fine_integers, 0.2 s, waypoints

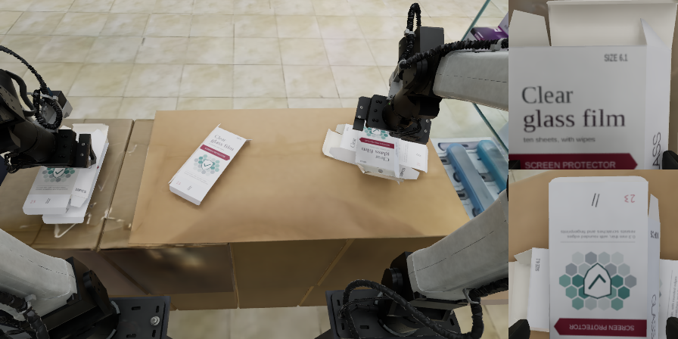R 347 -294 82, 41 -10 -91, -29 -96 -2, 94. L 306 367 52, 38 1 -92, 0 -100 -1, 90. Camera -82 4 550, 58 -3 -82, -4 -100 2
34734,-29350,8218,29945,-4513,6724,9363,30608,36701,5244,-30685,85,-6091,8977

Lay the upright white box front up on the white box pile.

33863,-29903,7085,29891,-4688,6050,9396,29795,36666,4484,-31100,-61,-5572,8455
